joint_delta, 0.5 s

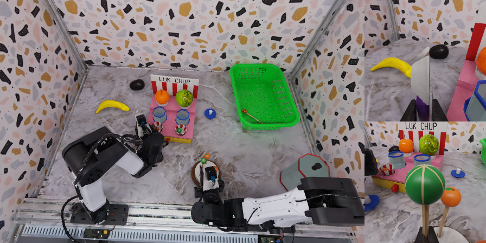R joints 92 77 19 16 72 42, 151 -63 113, 95 26 -20, 26 -97 -1, 4. L joints -44 106 26 62 -67 -14, 347 192 98, 90 42 -12, 42 -91 -1, 17. Camera -102 14 843, 53 0 -85, 4 -100 2

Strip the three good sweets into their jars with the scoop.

R500500500500500500496 L502500500500501500483
